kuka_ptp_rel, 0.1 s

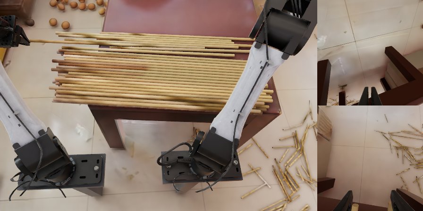R joints -32 136 104 -34 28 47, 419 -532 33, 6 -60 -80, -100 -9 -1, 54. L joints 31 141 110 -52 22 -54, 459 381 -10, 29 -25 -92, 94 -7 32, 6. Camera -124 -36 608, 46 -6 -89, -5 -100 4

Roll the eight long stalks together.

R: PTP_REL {A1 0.03, A2 0.02, A3 -0.02, A4 0.10, A5 0.09, A6 -0.03}
R: GRIP(54.1)
L: PTP_REL {A1 0.01, A2 -0.03, A3 -0.08, A4 0.01, A5 0.02, A6 0.00}
L: GRIP(6.8)
